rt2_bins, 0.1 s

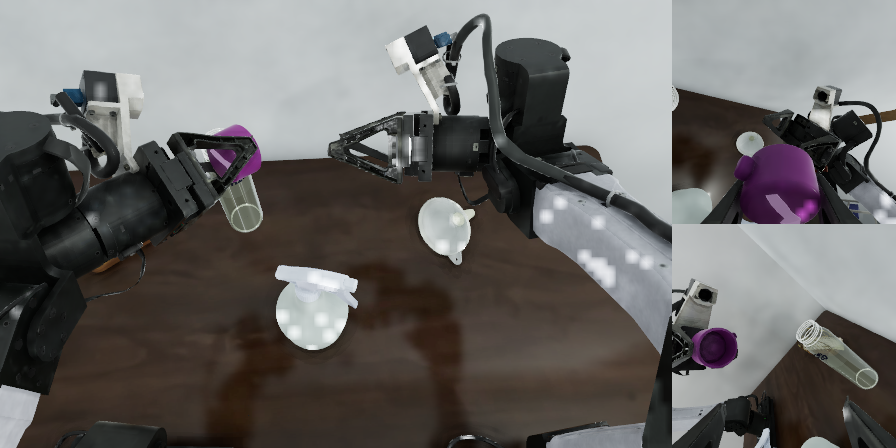R 321 -1 247, 9 99 -12, 64 -15 -75, 81. L 266 106 302, 67 -66 -33, -10 -52 85, 48. Camera 3 1 720, 43 2 -90, 1 -100 -1

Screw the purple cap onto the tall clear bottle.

0 130 136 119 129 107 132 26 129 132 126 127 146 139 150
